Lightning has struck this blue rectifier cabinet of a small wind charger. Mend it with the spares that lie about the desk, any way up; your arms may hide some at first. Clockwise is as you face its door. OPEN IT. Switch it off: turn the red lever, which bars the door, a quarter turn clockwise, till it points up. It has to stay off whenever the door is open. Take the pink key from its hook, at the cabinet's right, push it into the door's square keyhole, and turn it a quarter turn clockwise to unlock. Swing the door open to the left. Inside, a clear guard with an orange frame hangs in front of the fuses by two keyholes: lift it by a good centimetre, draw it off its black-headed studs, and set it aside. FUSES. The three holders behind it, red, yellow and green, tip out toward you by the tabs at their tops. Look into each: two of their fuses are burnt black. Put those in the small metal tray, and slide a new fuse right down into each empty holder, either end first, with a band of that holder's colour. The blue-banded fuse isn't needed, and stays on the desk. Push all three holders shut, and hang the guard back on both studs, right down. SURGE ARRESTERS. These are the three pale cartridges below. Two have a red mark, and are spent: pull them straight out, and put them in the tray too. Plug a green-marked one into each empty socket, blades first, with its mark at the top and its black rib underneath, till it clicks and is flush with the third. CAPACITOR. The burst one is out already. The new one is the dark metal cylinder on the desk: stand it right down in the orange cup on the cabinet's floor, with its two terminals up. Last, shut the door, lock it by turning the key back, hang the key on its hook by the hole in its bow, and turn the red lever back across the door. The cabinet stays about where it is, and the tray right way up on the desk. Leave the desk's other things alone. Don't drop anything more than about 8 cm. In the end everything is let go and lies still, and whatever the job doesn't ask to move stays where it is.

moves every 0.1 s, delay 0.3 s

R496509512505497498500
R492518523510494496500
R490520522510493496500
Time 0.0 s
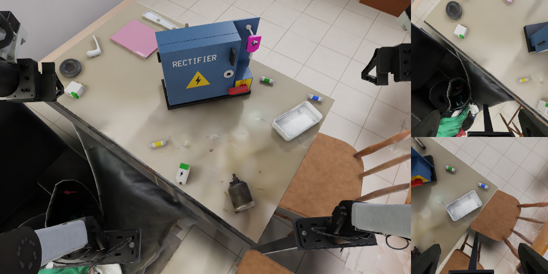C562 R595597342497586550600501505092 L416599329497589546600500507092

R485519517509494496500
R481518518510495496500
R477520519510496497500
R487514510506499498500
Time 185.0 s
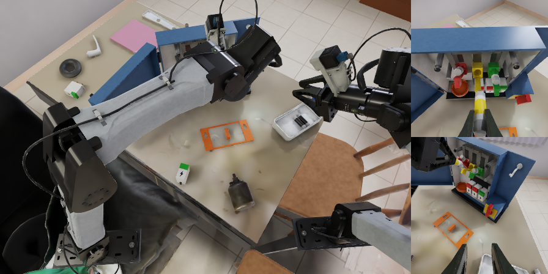C562 R554613345433545559562490578030 L503613362484558580598499521014

R520491502498514501500 L499498500
R517491501499512501500 L500498500
R515491501499511500500 L500498500
R516490500499511500500
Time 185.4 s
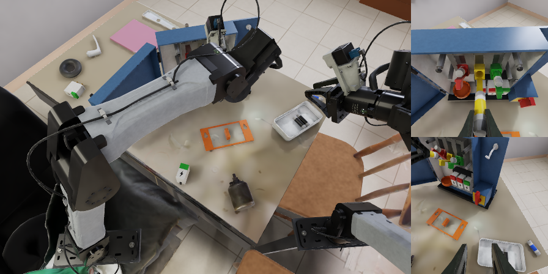C562 R562613345446552566576497565030 L502614363481556580597501523014

R516490501500511500500
R513491501500509501500
R513491500500509501500
R513491500500509501500
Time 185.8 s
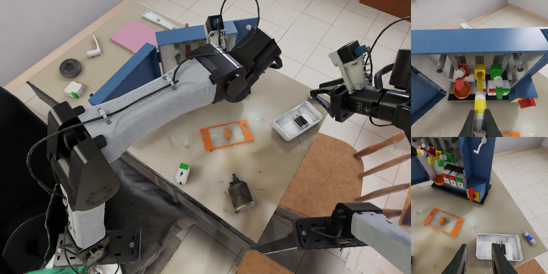C562 R565613344451555568581499559030 L502614363481556580597501523014

R511491500501508500500
R509491500502506500500
R507491500502505500500
R506491499502504501500
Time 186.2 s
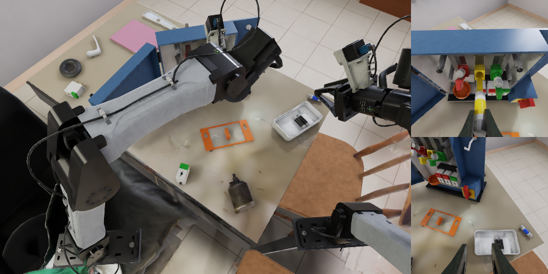C562 R568613344455556569584501554030 L502614363481556581597500523014

R505491499502504501500
R505491499503503501500
R504492500502503500500
R503496500
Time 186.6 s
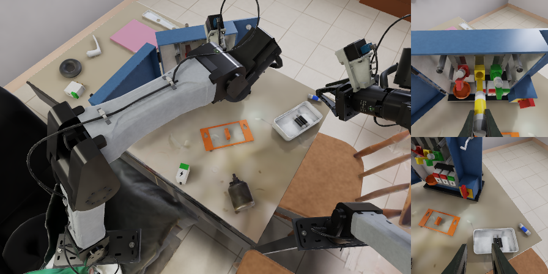C562 R569613344457557570586501552030 L502614363481556581597500523014

hold
hold
hold
hold
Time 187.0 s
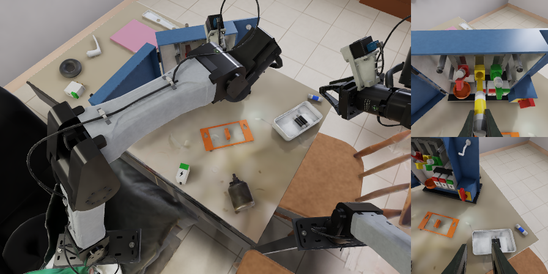C562 R570611344458555572587500550030 L502614363481556581597500523014

L499503504
L498506509
L497509513
L496514514500501501490
L497518513
L496524509497502505490
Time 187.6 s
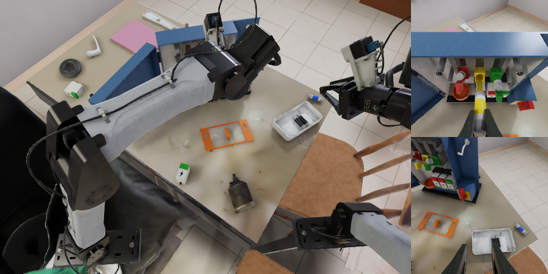C562 R570611344459555572587500549030 L502613365481556581597498524014

L497524505496502505490
L498525504496502505490
L498525504496502505490
L498525504496501505490
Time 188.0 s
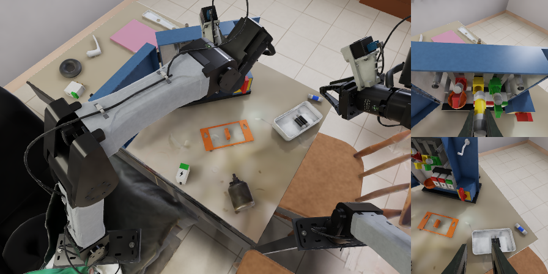C562 R570611344459555572587500549030 L501613369483553583597494524014

L498525504495501505490
L499525505496501505490
L499523505496502504490
L499520502497502504490
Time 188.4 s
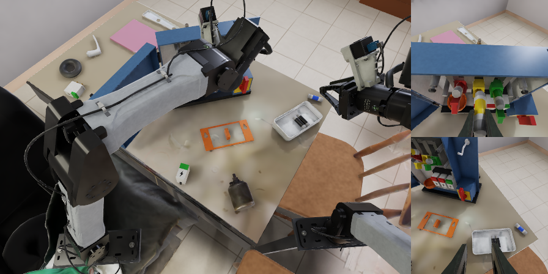C562 R570611344459555572587500549030 L500614371483553583597494524014

L499519500496501504490
L499519498496501505490
L499518498496501504490
L500517498497501504490
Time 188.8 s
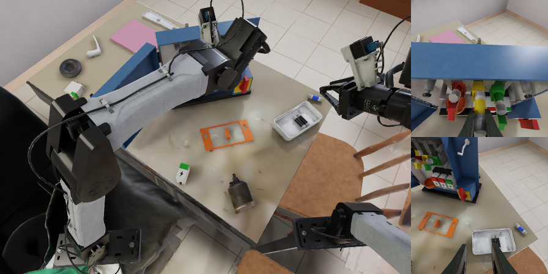C562 R570611344459555572587500549030 L500616373483554583597495524014

L499517498497501504490
L500515498497501504490
L500510499498501502490
L501505500
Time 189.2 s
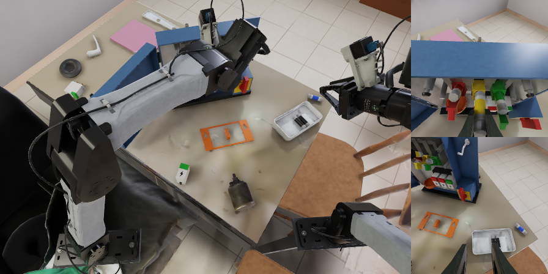C562 R570611344459555572587500549030 L500617373482554582597496524014

hold
hold
hold
hold
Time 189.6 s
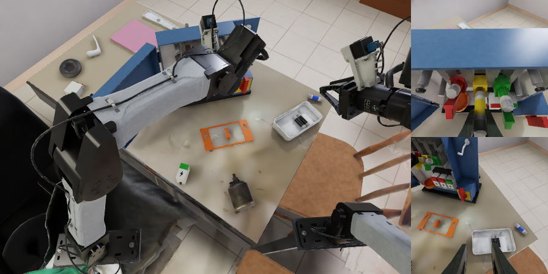C562 R570611344459555572587500549030 L500621372481556581597499523014

L499501502
L499502504
L498503505
L497504506
L497504505
L498504503
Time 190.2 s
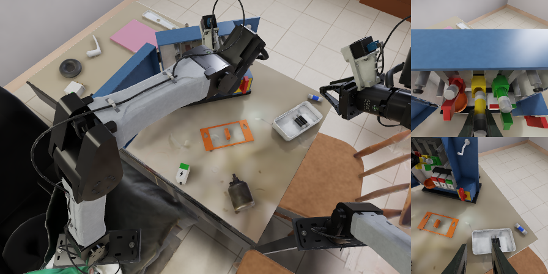C562 R570611344459555572587500549030 L500621373482555581597498523014

L499503502
L499503502
L499502501
hold
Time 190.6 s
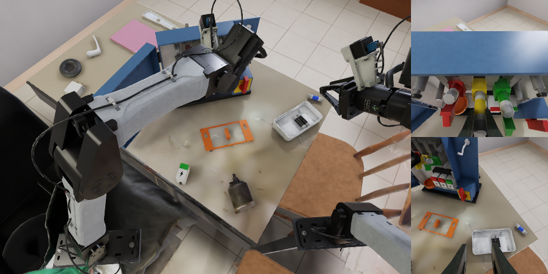C562 R570611344459555572587500549030 L500621374482555581597498523014

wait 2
L499503504
L498505508
L497507511
L497508511
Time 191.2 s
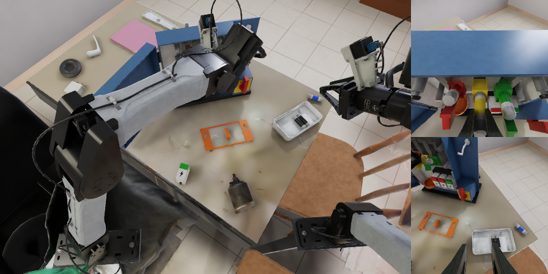C562 R570611344459555572587500549030 L499622375482555581597499523014

L499505507
L500502503
L500502502499500501519
L500501502499500501519
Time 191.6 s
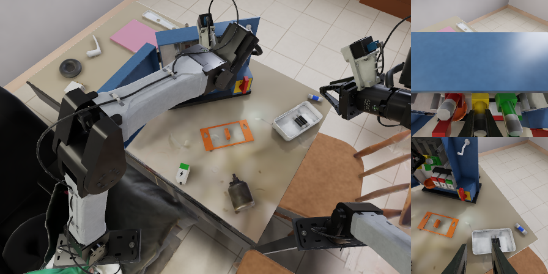C562 R570611344459555572587500549030 L498624378482555581597498523014

L500501502500500500515
L500496501
L501494501
L501495501
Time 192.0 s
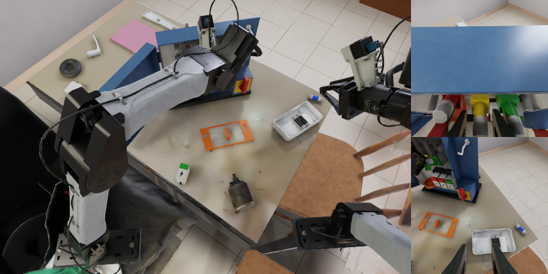C562 R570611344459555572587500549030 L498625378481556581597500523031

L504491494
L508487487501501499500
L509481480
L509474475502500498500
L510464474505499496500
L509455474507498494500
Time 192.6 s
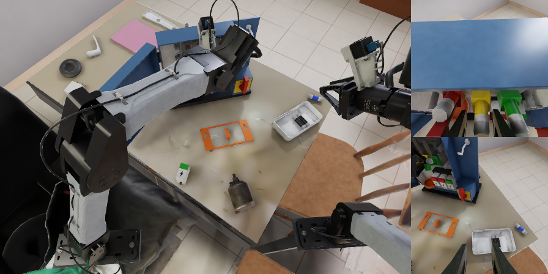C562 R570611344459555572587500549030 L498627377480558579597503522032

L506453479509498493500
L504455483509497493500
L500464489507497494500
L500471493507498495500
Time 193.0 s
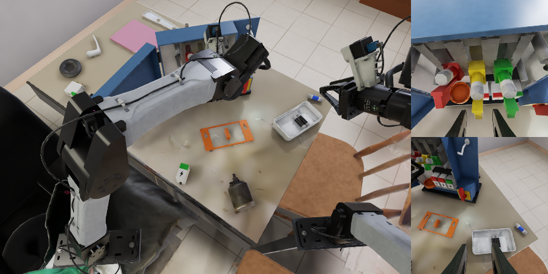C562 R570611344459555572587500549030 L501626369480560577598506520032

L499474495507498495500
L499474495506498496500
L499475495506498496500
L499475495506499496500
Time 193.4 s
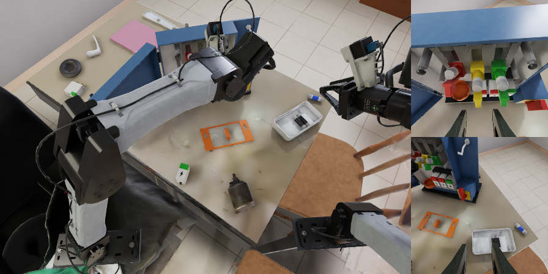C562 R570611344459555572587500549030 L502622367481559578598504521032

L499477496505499497500
L499483498504499498500
L500493500
L501502500
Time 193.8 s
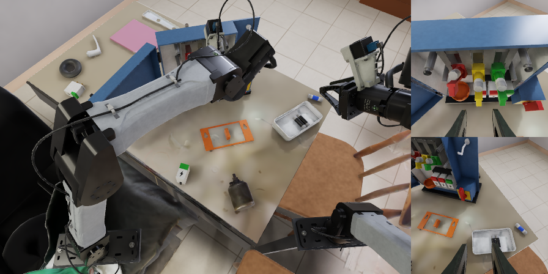C562 R570611344459555572587500549030 L502618366481557580598501522032

L501504500
L501504500
L501504500
L501504500
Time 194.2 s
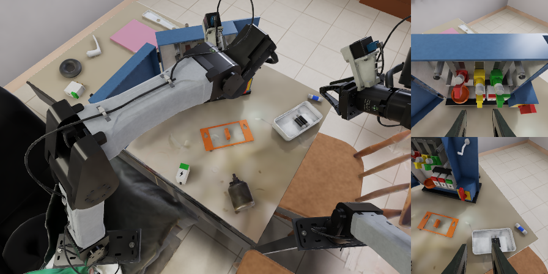C562 R570611344459555572587500549030 L502614366482555581597499523032

L501504500
L501504500
L500503500
L500503500
L500503501
L500503501
L500503500
L500503500
L500503501
L500503500
L500503500
L513507494504502501500
L526511489508504502500
L533517482510505505500
L527522480514504508500
L519525482518502510500
L500530484519499514477
L486528487520497516477
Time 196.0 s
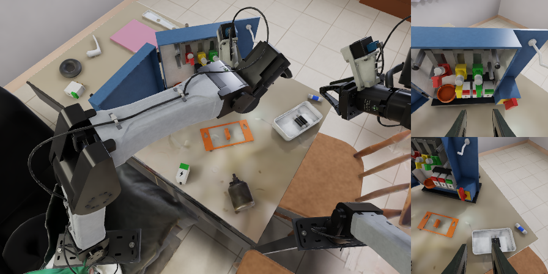C562 R570611344459555572587500549030 L512616362489546588598492517032

L467525493517494518489
L455522498513492519500
L453521501509492519500
L464518502503493518500
